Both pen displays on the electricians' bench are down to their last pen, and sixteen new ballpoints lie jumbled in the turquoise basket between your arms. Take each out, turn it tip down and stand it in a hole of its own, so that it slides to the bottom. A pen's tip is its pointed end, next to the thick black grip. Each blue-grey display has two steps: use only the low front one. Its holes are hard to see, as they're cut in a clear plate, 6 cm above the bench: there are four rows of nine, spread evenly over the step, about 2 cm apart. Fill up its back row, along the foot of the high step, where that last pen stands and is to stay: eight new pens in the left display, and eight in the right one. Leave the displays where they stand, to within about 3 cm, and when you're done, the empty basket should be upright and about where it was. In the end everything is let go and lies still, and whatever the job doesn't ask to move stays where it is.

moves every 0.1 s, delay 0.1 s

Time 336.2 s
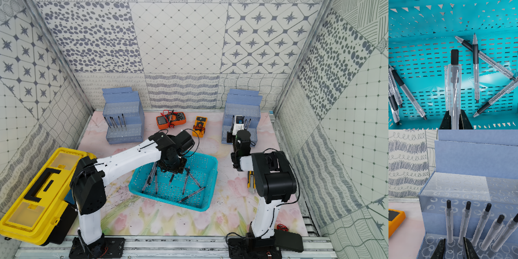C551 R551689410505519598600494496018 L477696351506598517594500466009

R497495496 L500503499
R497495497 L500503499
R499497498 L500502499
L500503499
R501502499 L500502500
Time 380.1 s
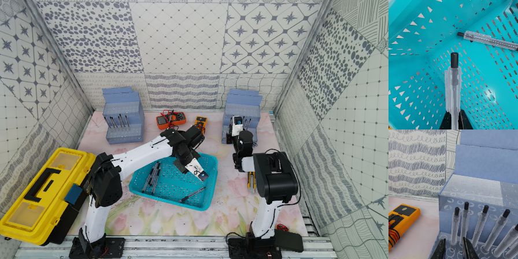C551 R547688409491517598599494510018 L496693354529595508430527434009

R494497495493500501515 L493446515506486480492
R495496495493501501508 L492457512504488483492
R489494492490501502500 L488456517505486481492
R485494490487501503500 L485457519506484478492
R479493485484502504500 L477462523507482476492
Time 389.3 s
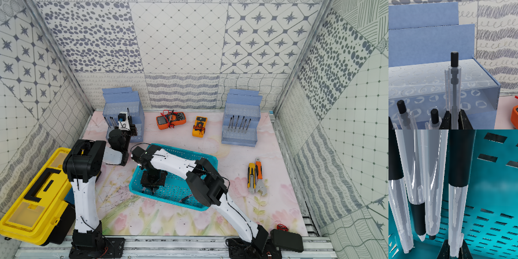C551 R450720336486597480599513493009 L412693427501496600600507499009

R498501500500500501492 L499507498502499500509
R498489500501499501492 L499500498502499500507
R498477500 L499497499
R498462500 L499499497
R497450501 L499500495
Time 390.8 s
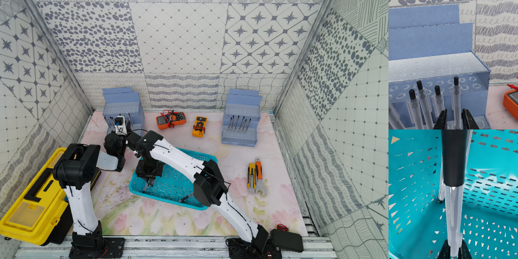C551 R449698337482597482598517494008 L411689418501503600600507499018

R501489497 L501499491492499500500
R502490497 L502495491493499499500
R501488498 L502493490493499499500
R500486499 L502492491494499499500
R500486499 L503494493496499499500
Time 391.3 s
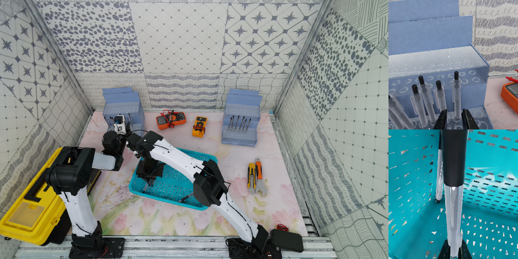C551 R450699337483597482599516493008 L411688416501510599600508498018

R500487500 L503498494497499499500
R500488500 L502500495
R500492500 L502498495
R500498500 L502497495
L502495496
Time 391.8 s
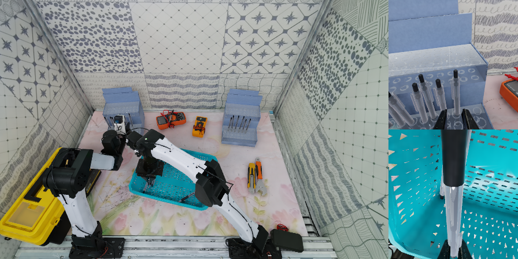C551 R450695337481597483598519494008 L411689415501514599600508498018

L501494498
L499496499
hold
hold
hold
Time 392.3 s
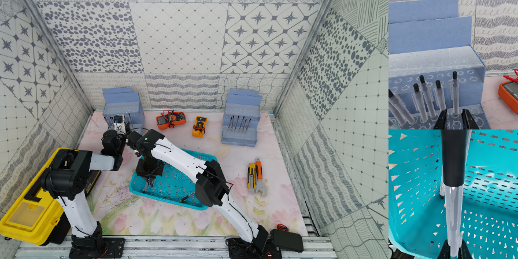C551 R450695337481597483598518494008 L412688414500513599600507499018

hold
hold
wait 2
R505501499500497498492
R509501499500494498492
R521500499500488496492
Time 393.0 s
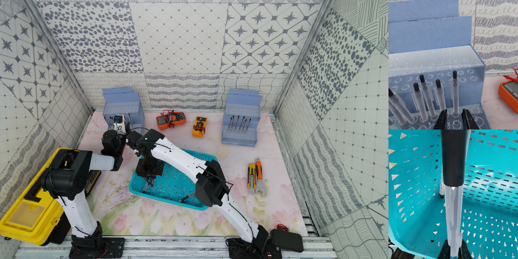C551 R450695337481597483598518494008 L412688414500513599600507499018

R532500500501482494492
R543498499501478492492
R548494501502476492492
R550501503503475493492
R549511502503474493492
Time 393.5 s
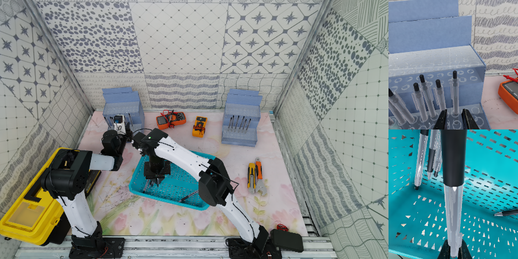C551 R463695335494598479598510517008 L412688414500513599600507499018

R536512502502479495492
R524521506503482497492
R519528508504483499492
R523536506503483498492
R518528508504487499492
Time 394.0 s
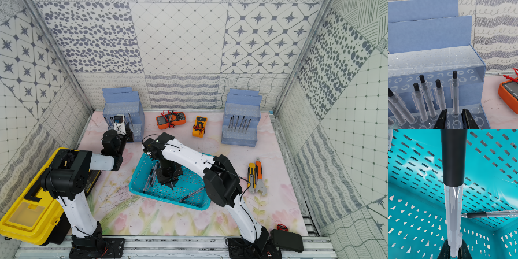C551 R476705333507597477592502538008 L412688414500513599600507499018

R512526510504489501492
R510525510505489502492
R508524508504492501492
R505521507503494501492
R501517508503497502492
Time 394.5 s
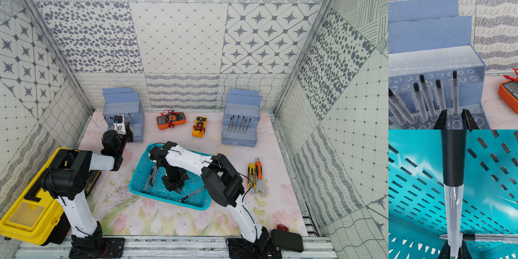C551 R480715333511597480588500548008 L412688414500513599600507499018

R502517506502498501492
R504514504
R504511504
R505509503
R506509502
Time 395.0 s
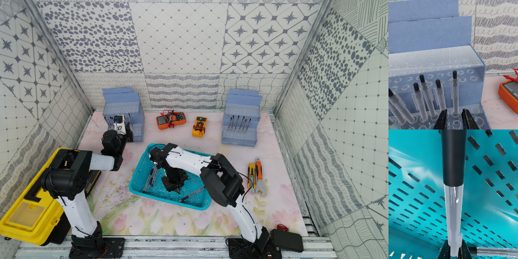C551 R479717335508598483588501548008 L412688414500513599600507499018

R507509502500499499514
R507509501499499498512
R506506501499499499510
R502503502
R501503500
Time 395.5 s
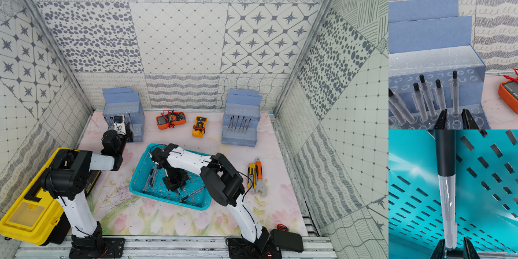C551 R480718335509598482587501549020 L412688414500513599600507499018

R501503499
R501502499
R501501499
R501490499
R501479499
R501462499500501499513
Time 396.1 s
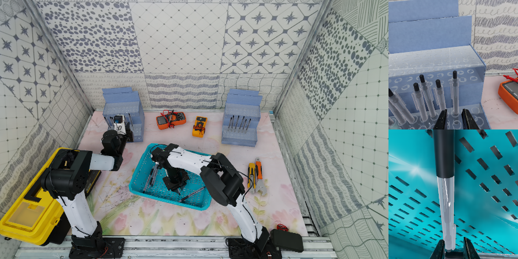C551 R481718335509598482587501549020 L412688414500513599600507499018

R500447500501501500513
R502441498501507499507
R506440495502512497500
R510446492502519496500
R513453491503524495500
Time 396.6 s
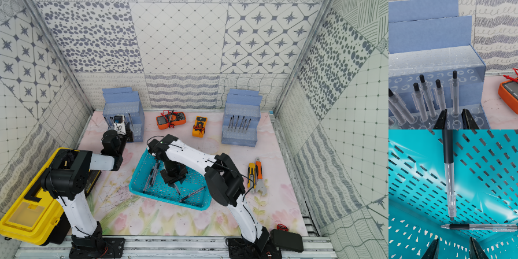C551 R479703337509598483590499543032 L412688414500513599600507499018

R515465490504528495500
R515474490505530495500
R514481491506530496500
R514485491505531496500
R512488493506531496500
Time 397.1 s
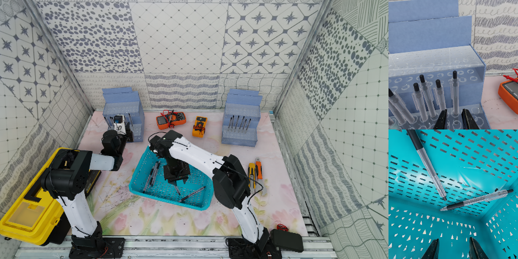C551 R484697334511598483599491512032 L412688414500513599600507499018

R510489495507531497500
R509489496508531497500
R508488497508531498500
R508488497509531498500
R508489497509531498500
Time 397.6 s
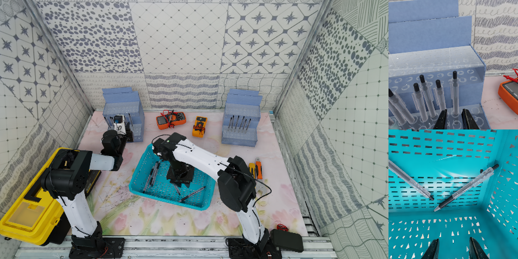C551 R488697331512598484596484477032 L412688414500513599600507499018

R508490497509530498500
R508491498508529498500
R506491499507523499500
R505491499507524498500
R506492499508526498500
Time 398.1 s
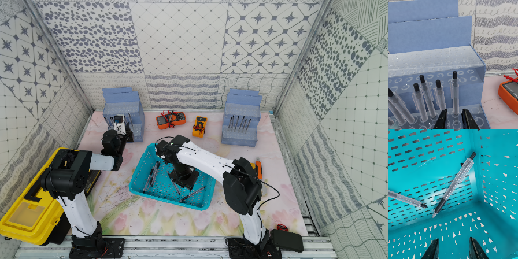C551 R491697330513598486584482448032 L412688414500513599600507499018

R506492499508526498500
R506492499508526498500
R503491500507519499500
R502491500505514499500
R501491500504508500500
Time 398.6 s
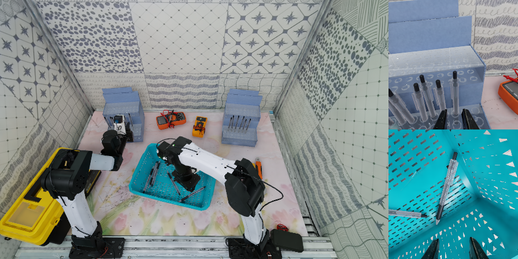C551 R492697330514598488567481428032 L412688414500513599600507499018

R501491500504505501500
R501491500504503501500
R502491500503503501500
R502491500503502501500
R501494500
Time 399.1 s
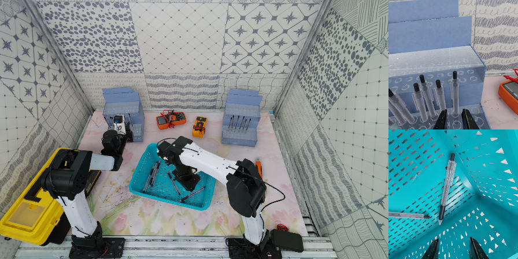C551 R492695330513599490564484425032 L412688414500513599600507499018

R501498499
hold
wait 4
R501500501500496500500
R502500502500494501500
R504506504502488503500
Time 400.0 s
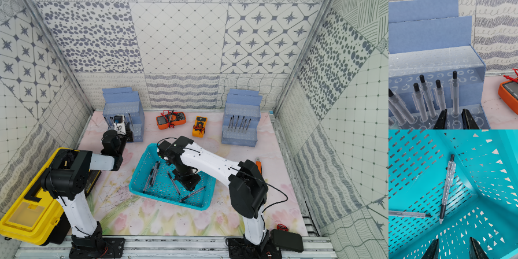C551 R493695330513599491565485425032 L412688414500513599600507499018

R504511507503484505500
R501524508503486505500
R496534511504490506500
R495540512503494505500
R493538513503496505500
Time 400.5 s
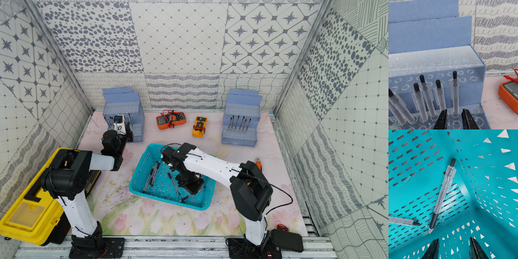C551 R496705328513599492574485435032 L412688414500513599600507499018

R490534514504498505500
R491526512503498504500
R493521510502499502500
R494520509
R496523508
